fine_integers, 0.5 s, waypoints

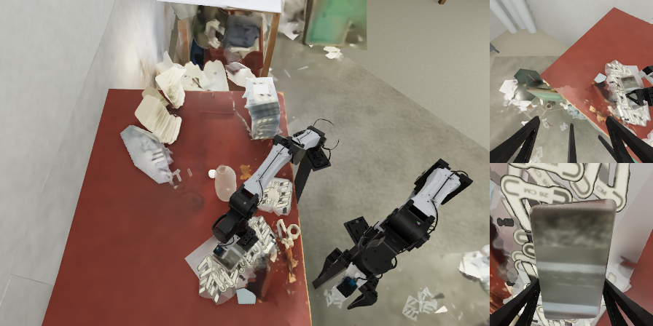R 457 65 35, 13 20 -97, 50 -86 -11, 86. L 279 333 278, 65 24 -72, 34 -94 -1, 94. Camera 535 353 1079, -18 -49 -85, -94 35 0
45732,6480,3512,-28685,-7539,-2647,8571,27854,33330,27765,-27536,-4836,-11051,9410

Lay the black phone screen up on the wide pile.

46927,7205,3290,-28418,-7810,-3249,7456,27864,33327,27778,-27526,-4845,-11057,9440
